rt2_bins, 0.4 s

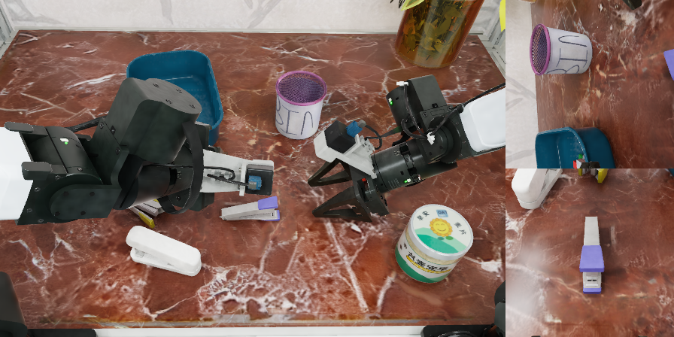R 220 -91 57, -2 84 -53, 100 1 -2, 55. L 225 55 141, 68 -47 -56, -60 8 -80, 0. Camera -164 24 571, 65 -2 -76, -1 -100 2

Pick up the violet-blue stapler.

0 128 128 128 127 128 128 107 125 123 130 133 128 121 255
